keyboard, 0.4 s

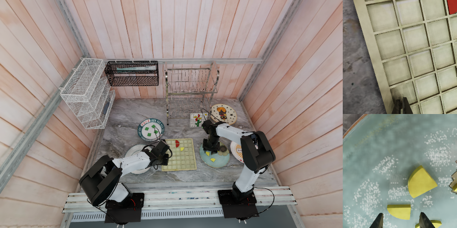R 251 867 368, -3 99 -16, 97 -2 -26, 38. L -39 874 324, 26 91 32, 96 -20 -21, 2. Camera 892, 1 78 62, 100 -1 0

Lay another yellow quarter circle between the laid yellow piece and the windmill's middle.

R> d1 r4 w1 L> x1
